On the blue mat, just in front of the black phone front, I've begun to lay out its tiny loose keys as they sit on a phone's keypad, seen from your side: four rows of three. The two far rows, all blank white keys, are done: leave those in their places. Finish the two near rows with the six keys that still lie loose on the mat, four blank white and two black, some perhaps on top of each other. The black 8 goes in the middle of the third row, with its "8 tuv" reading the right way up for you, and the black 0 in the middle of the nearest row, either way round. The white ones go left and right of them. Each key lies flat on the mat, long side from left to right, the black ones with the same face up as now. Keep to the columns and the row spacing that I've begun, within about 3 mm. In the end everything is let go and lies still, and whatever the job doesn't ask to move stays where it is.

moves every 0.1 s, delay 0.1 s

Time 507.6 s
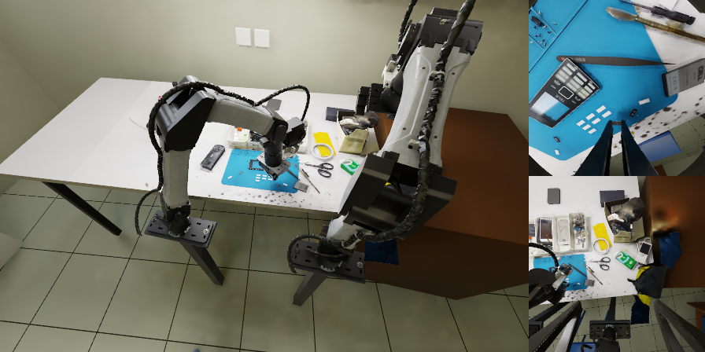C552 R575590357506588547598505479093 L511662366500600505574504433013

L495491501498446496500
L497496501499465499500
L497499502499478500500
L498498503500488500500
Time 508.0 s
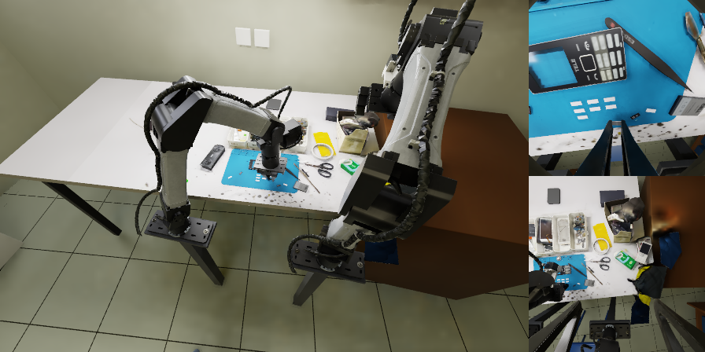C552 R575590357506588547598505479093 L510663364499600502597502475013

L498496503500493500500
L499492503501495500500
L500490504501496499500
L500490504502497499500
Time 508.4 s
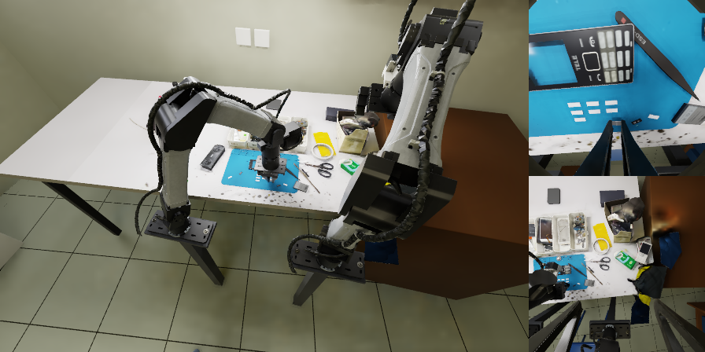C552 R575590357506588547598505479093 L510665364498600501598502480013

L500490504502497499500
L500490503502498499500
L500490503
L501490503
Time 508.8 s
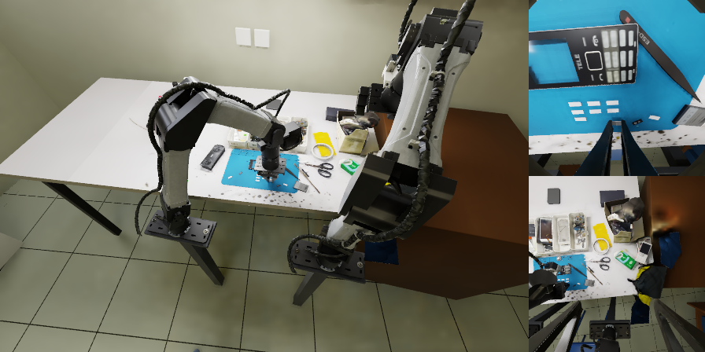C552 R575590357506588547598505479093 L509665364497600500598503482013

L502490504
L503491504
L502495504
L500499502
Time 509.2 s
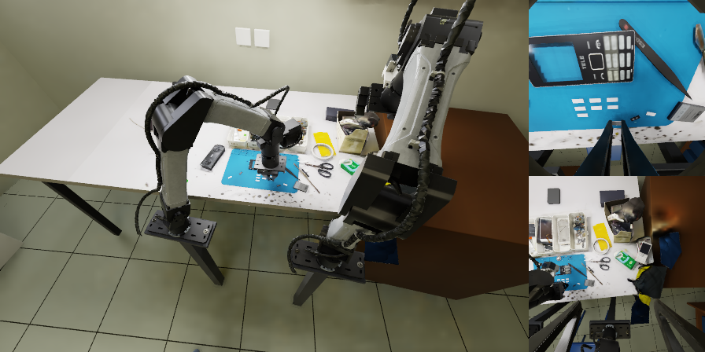C552 R575590357506588547598505479093 L510663365499600502598502483013

hold
hold
hold
L499506499499500501500
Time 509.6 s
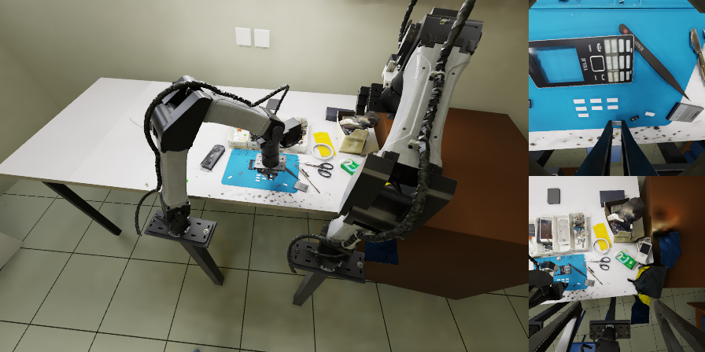C552 R575590357506588547598505479093 L510662365499600502598502483013

L497511498498500503500
L497514497497500504500
L496516497497500505500
L496516497497500504500
L497513497497500503500
L498510498498500502500
L498509498498500502500
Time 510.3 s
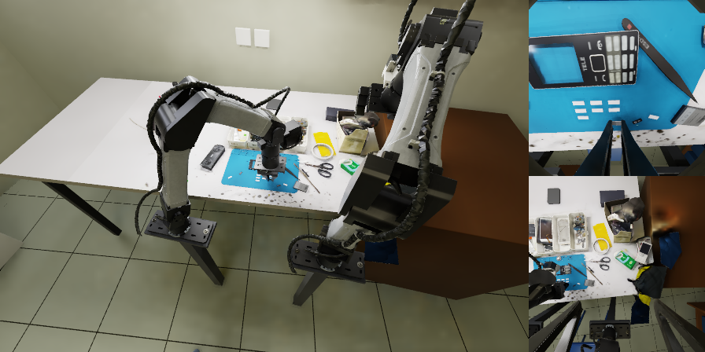C552 R575590357506588547598505479093 L509664365497600501598503483013

L498509498498500502500
L498509498498500502500
L498509498498500502500
L499506498
L500503498
hold
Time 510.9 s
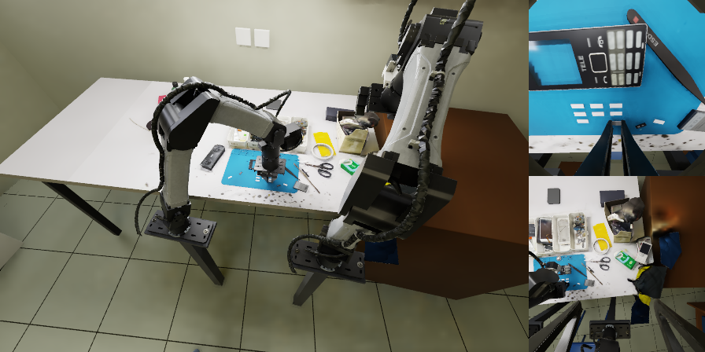C552 R575590357506588547598505479093 L509666365495600500598505483013

hold
hold
L500501499499500500514
L500500499499500500506
L503491501501500497500
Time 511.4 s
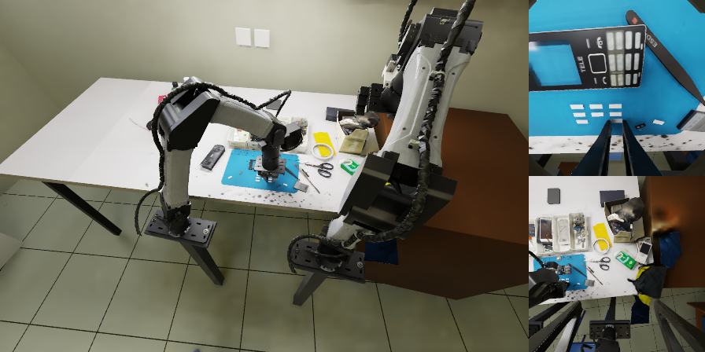C552 R575590357506588547598505479093 L509666365495600500598505483020

L506483503503500495500
L514474503505504492500
L522465502506508490500
L542474496505520492500
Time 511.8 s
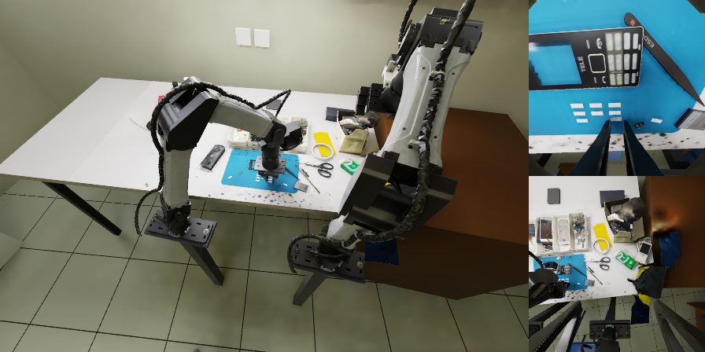C552 R575590357506588547598505479093 L510665365497600501598504483020

L558487490503532496500
L544503488501527501500
L518517489498518506500
L496513493497508506500
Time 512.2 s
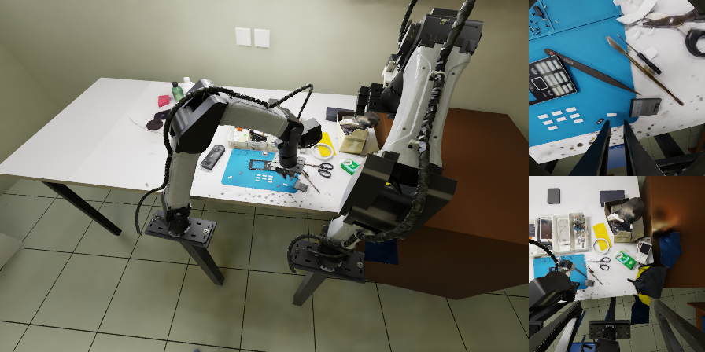C552 R575590357506588547598505479093 L525662363502600505592500460020

L495502500499504503500
L499497501
L500497501
L500497501
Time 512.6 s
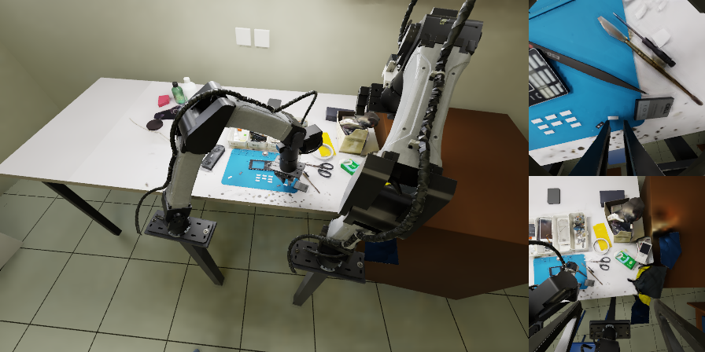C552 R575590357506588547598505479093 L524664362499600503590502457020

L500497501
L501497501
L501497501
L502497501
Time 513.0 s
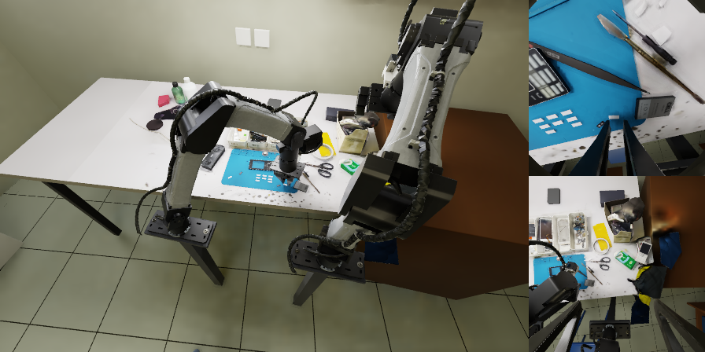C552 R575590357506588547598505479093 L523664362498600503589503455020

L501498501
L501498501
hold
hold
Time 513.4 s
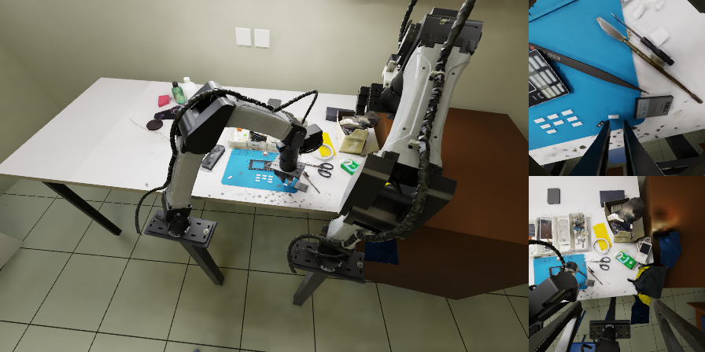C552 R575590357506588547598505479093 L524664362498600503589503455020

hold
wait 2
L500505499499499501506
L500510498499499503506
L500513498498499504500
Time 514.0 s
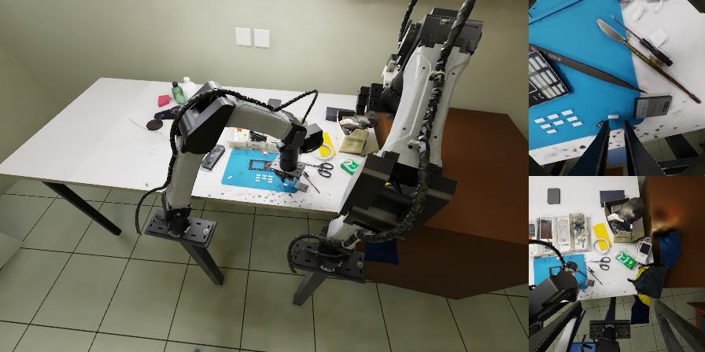C552 R575590357506588547598505479093 L524664362498600503589503455023

L498515498498500504500
L497512497498500504500
L497508497
L498506497
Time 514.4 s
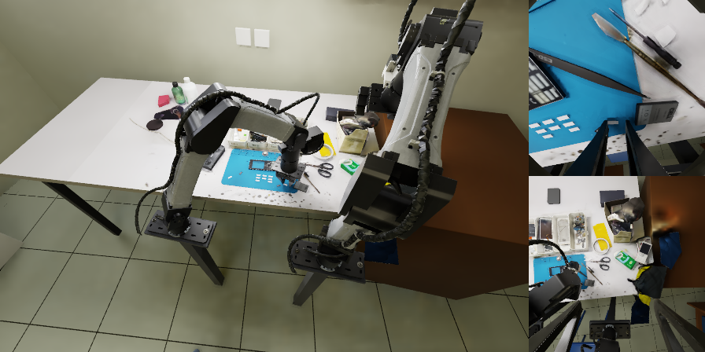C552 R575590357506588547598505479093 L524666362496600502589504455025

L498506498
L498506498
L498506498
L499505498
L499503498
L499502498
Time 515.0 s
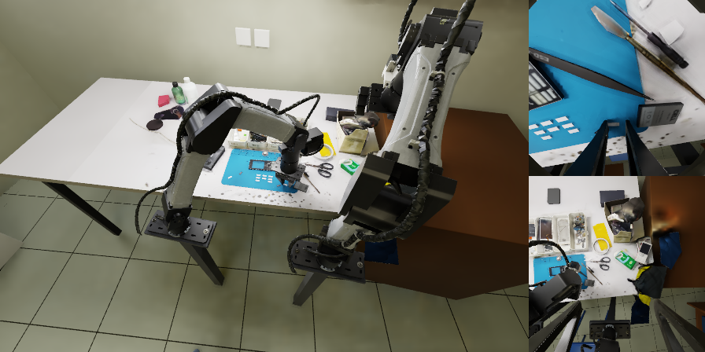C552 R575590357506588547598505479093 L523667362495600501589505455025

L499502499
L499502499
L499502499
L499502499
L499502499
L499502499
L499502499
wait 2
L499502500500499500484
L499502500500499500484
L498502500500500501491
